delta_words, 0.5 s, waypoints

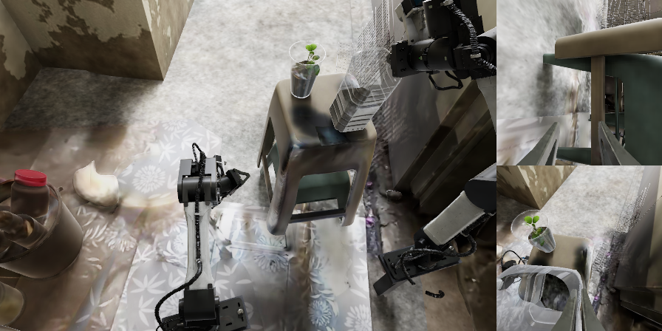R 320 502 614, -21 65 73, 96 -1 29, 6. L -15 1091 659, 69 46 55, 53 -85 5, 42. Camera 1264, 0 84 55, 100 0 0

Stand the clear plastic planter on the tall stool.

R left 3 down 3 away 10 tipnear 3 ccw 1 tipright 1 close 6 L right 1 down 1 tipaway 0 close 1
